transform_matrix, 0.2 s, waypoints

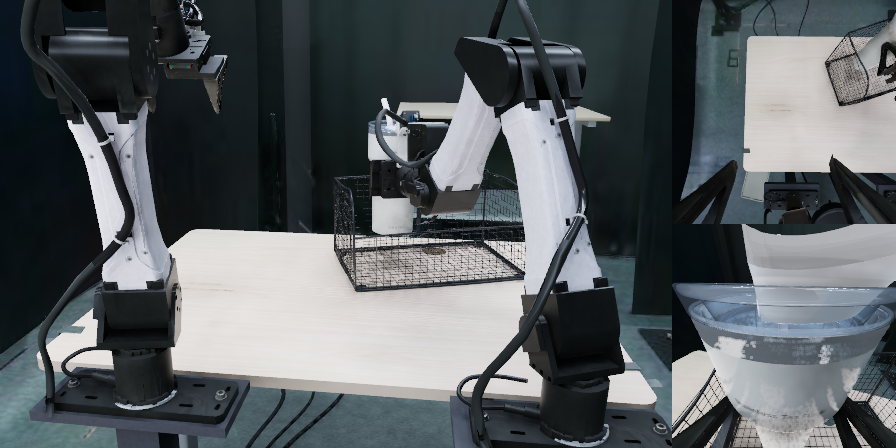R 517 -32 180, 96 28 -7, 28 -96 0, 81. L 272 270 325, 48 0 -88, 1 -100 0, 92. Camera -546 -61 400, 95 13 -29, 13 -99 0
right matrix: 0.069 0.283 0.957 0.517 0.025 -0.959 0.281 -0.032 0.997 0.004 -0.073 0.180; gripper: 0.081
left matrix: 0.875 0.008 0.484 0.272 0.008 -1.000 0.002 0.270 0.484 0.003 -0.875 0.325; gripper: 0.092

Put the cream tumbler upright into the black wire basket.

right matrix: 0.105 0.299 0.948 0.513 0.035 -0.954 0.297 -0.033 0.994 0.002 -0.110 0.141; gripper: 0.040
left matrix: 0.875 0.008 0.485 0.272 0.008 -1.000 0.002 0.270 0.485 0.003 -0.875 0.325
